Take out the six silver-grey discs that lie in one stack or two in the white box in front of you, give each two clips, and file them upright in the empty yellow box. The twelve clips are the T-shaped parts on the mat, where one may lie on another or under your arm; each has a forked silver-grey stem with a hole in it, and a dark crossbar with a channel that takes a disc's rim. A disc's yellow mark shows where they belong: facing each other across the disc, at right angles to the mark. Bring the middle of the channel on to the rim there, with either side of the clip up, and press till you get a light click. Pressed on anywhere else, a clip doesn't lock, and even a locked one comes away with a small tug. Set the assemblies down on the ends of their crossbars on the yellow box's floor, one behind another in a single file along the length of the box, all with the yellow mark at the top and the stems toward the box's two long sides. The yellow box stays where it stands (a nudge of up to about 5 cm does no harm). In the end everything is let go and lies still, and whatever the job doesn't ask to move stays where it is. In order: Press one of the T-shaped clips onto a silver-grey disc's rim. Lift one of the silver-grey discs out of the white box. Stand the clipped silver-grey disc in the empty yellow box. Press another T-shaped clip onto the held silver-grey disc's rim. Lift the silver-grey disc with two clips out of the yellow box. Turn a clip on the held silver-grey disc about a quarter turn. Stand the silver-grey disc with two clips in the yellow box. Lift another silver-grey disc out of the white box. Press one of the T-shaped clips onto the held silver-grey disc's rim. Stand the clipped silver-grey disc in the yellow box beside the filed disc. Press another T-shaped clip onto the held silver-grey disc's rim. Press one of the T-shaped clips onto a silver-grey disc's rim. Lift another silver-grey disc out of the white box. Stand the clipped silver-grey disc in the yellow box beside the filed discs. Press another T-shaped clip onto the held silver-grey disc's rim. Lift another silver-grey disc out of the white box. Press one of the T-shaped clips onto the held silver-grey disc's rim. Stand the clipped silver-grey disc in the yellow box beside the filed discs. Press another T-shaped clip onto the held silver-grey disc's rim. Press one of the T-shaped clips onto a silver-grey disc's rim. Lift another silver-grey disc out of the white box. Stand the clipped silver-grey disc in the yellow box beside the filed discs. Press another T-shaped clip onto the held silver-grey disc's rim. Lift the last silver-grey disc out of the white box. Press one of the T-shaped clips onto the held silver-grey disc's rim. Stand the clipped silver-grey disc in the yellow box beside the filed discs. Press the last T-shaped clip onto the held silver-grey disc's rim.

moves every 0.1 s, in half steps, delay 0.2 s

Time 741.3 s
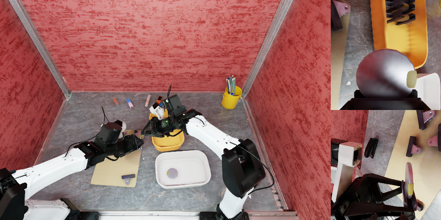C551 R478676357420559500558579522019 L471693351554568549575435507058

R516542522499510478500 L521500489497510497490
R518540523499510478500 L523500488496510495490
R518538521500510480500 L524498490495510493490
R518538521498510479500 L520498491495508493490
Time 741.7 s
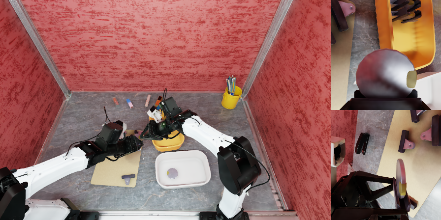C551 R477679356422563498561576522019 L470694351552570549578438505058

R518538521498510479500 L515496494498506494490
R517534519498510481500 L510496493498504496490
R514522513501508487500 L507498497
R511510511501506493500 L504496500
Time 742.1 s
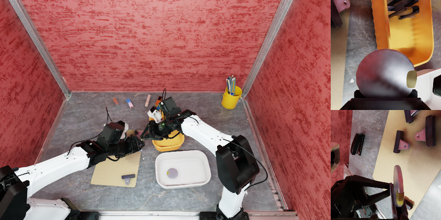C551 R478683357426567499566573520019 L472694350554570546578437504058

R506502508 L501498502
R502498506
hold
hold
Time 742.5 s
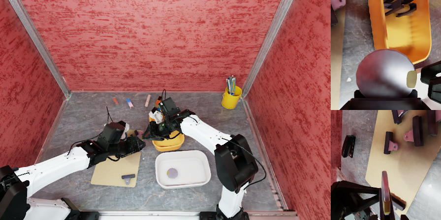C551 R479685358429570501569570519019 L473693350555570545577437503058

hold
R496498500498502501500 L504498500501502497490
R493496499 L508496499
R492498501 L513490499504504494490
R494502502500504500500 L518484501505506491490
R494506501 L518484501505504491490
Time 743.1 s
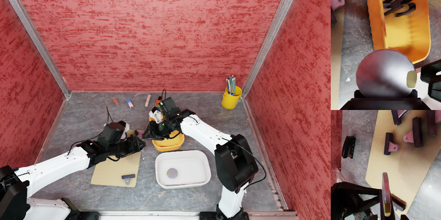C551 R479684358428570501569570519019 L473693350556569545577436503058

R494506501 L516484502505504491490
R495506498 L512488502504502494490
R495506498 L507492501
R495506498 L504494500
